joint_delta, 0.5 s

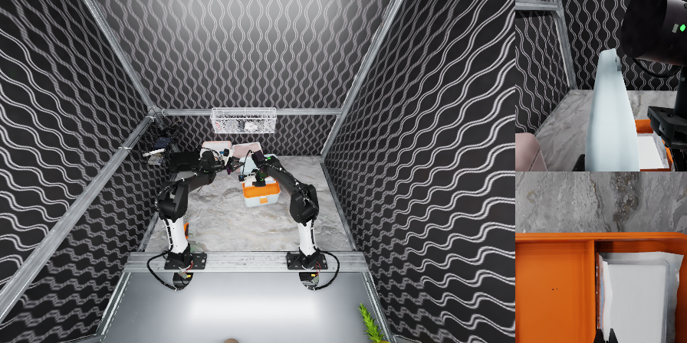R joints 30 117 109 -64 -13 -69, 381 -35 145, 13 35 -93, 97 16 20, 2. L joints -14 116 78 39 66 4, 457 34 251, 19 -98 0, -98 -18 -9, 24. Camera -119 -57 879, 63 0 -78, 0 -100 0

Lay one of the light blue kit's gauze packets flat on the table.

R499498495508496498498 L500499494489494504497
